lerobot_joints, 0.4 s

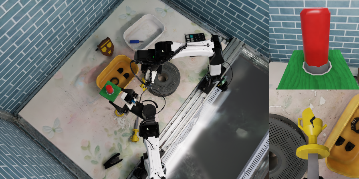R joints 42 106 105 -76 -5 -78, 283 -34 191, 9 21 -97, 86 48 18, 11. L joints -46 59 38 20 -52 -2, 310 173 317, 99 10 0, 10 -99 2, 72. Camera 72 344 1417, 17 -21 -96, -79 -62 0
{"right_j1.pos": 41.6, "right_j2.pos": 106.2, "right_j3.pos": 104.8, "right_j4.pos": -76.4, "right_j5.pos": -4.7, "right_j6.pos": -77.7, "right_grip.pos": 12, "left_j1.pos": -45.6, "left_j2.pos": 58.6, "left_j3.pos": 38.2, "left_j4.pos": 20.1, "left_j5.pos": -52.1, "left_j6.pos": -1.5, "left_grip.pos": 77}

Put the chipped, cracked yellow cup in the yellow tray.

{"right_j1.pos": 34.4, "right_j2.pos": 111.9, "right_j3.pos": 107.9, "right_j4.pos": -66.5, "right_j5.pos": -22.0, "right_j6.pos": -69.0, "right_grip.pos": 0, "left_j1.pos": -45.6, "left_j2.pos": 58.6, "left_j3.pos": 38.2, "left_j4.pos": 20.1, "left_j5.pos": -52.1, "left_j6.pos": -1.5, "left_grip.pos": 33}
